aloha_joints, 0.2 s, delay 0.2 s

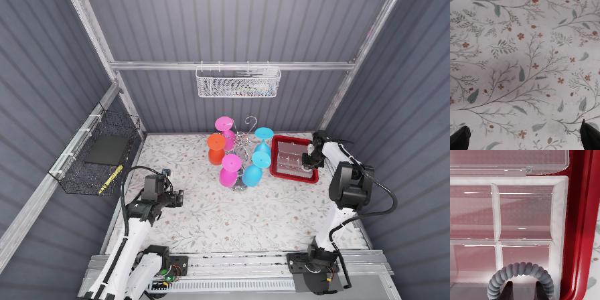R joints -11 116 92 -53 1 2, 429 -393 65, 21 -5 -98, -24 -97 0, 18. L joints -6 49 41 -45 0 0, 245 282 146, 62 -6 -78, -10 -100 0, 91. Camera -126 54 878, 64 -1 -77, -2 -100 0
[-0.097, 0.848, 0.719, -0.778, -0.001, 0.000, 1.00, -0.194, 2.020, 1.598, -0.926, 0.015, 0.043, 0.19]

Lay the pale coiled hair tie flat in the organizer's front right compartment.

[-0.097, 0.848, 0.719, -0.778, -0.001, 0.000, 1.00, -0.199, 2.066, 1.592, -0.916, 0.012, 0.038, 0.30]
